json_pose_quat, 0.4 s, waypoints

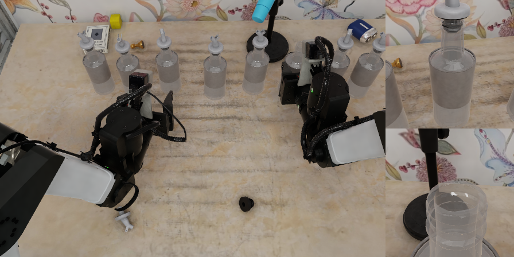R 537 -193 90, 98 10 -17, 10 -100 0, 52. L 450 123 101, 97 -17 -17, -18 -98 0, 68. Camera -8 0 705, 52 5 -85, 3 -100 -4
{"right": {"position": [0.537, -0.193, 0.090], "rotation": [0.031, -0.765, -0.039, -0.643], "gripper": 0.052}, "left": {"position": [0.450, 0.123, 0.101], "rotation": [0.057, 0.763, -0.068, 0.640], "gripper": 0.068}}

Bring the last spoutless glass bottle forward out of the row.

{"right": {"position": [0.512, -0.186, 0.130], "rotation": [0.032, -0.765, -0.041, -0.642], "gripper": 0.034}, "left": {"position": [0.450, 0.123, 0.100], "rotation": [0.057, 0.763, -0.072, 0.640], "gripper": 0.069}}
